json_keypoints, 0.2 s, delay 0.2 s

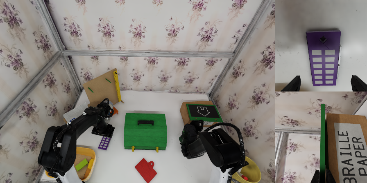R 399 -357 119, 69 -72 -5, -9 -1 -100, 7. L 320 244 59, 2 -2 -100, -19 -98 2, 75. Camera -55 17 851, 69 4 -72, 5 -100 -1
{"right": {"points": [316.8, -269.8, 125.3, 400.6, -356.5, 132.5, 398.3, -356.8, 105.4]}, "left": {"points": [317.7, 246.5, 179.3, 310.8, 197.2, 60.3, 328.4, 290.1, 58.4]}}

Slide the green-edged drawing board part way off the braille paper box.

{"right": {"points": [301.2, -271.1, 125.3, 384.8, -357.8, 128.5, 382.9, -358.0, 108.6]}, "left": {"points": [317.8, 246.5, 179.2, 310.8, 197.1, 60.3, 328.5, 290.2, 58.3]}}
